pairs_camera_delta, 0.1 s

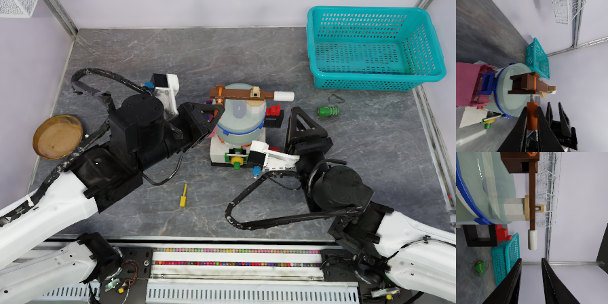R 135 -69 531, -19 -91 38, -3 -38 -92, 29. L -23 -80 537, 68 -47 56, 46 -32 -83, 15. Camera 693, -3 -38 -92

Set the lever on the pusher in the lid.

R: position x=+0 y=+0 z=+0 rotation rx=+0.0 ry=-0.1 rz=-0.1 grip=-1 | L: position x=+0 y=-5 z=+2 rotation rx=+0.1 ry=+0.4 rz=+0.6 grip=-4
